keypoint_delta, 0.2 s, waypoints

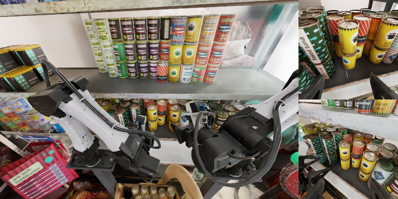R 109 338 301, -47 24 85, 87 -1 49, 72. L -37 439 350, 27 26 93, 96 2 -29, 72. Camera 570, -2 60 80, 100 4 0

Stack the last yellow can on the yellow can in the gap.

R500500500496500498504500502 L501496499508491499500495503
